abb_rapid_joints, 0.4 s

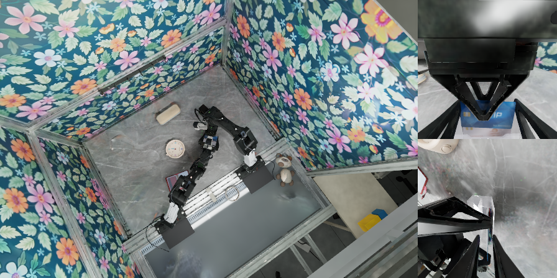R joints 12 110 88 -76 -17 -32, 306 -193 96, -22 26 -94, 63 -70 -34, 23. L joints -63 129 64 56 -15 -2, 296 -191 90, 66 -74 -16, -75 -67 -1, 85. Camera 51 -19 1388, 18 -12 -98, -54 -84 0
T_ROB_R: MoveAbsJ [11.8,109.6,87.6,-76.5,-17.3,-31.8], vmax, fine, tool0;
T_ROB_R: g_MoveTo 23.4;
T_ROB_L: MoveAbsJ [-62.8,129.0,64.0,55.9,-15.3,-1.9], vmax, fine, tool0;
T_ROB_L: g_MoveTo 85.3;

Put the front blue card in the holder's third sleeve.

T_ROB_L: MoveAbsJ [-62.8,129.0,63.9,56.6,-15.4,-1.5], vmax, fine, tool0;
T_ROB_L: g_MoveTo 81.1;
